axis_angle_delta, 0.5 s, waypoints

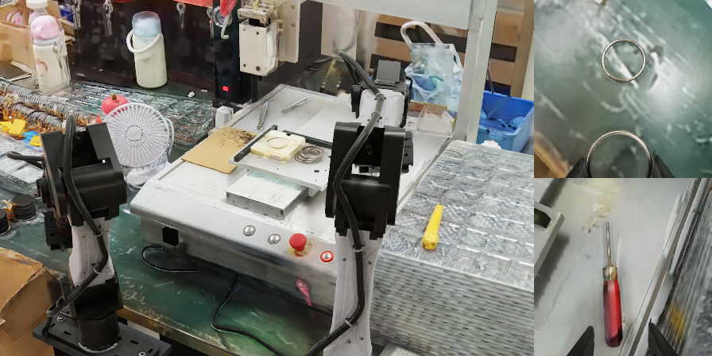R 463 -74 200, 52 14 -84, 41 -91 11, 40. L 165 416 44, 37 36 -86, 69 -72 0, 46. Camera -733 -535 955, 74 43 -52, 51 -86 0

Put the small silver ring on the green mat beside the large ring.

right position: 0.8 0.8 -2.7; rotation: 0.16 -0.08 0.98 1.5; gripper: 3.9
left position: 0.1 -0.1 -2.4; rotation: -0.70 -0.45 -0.56 0.6; gripper: 3.2
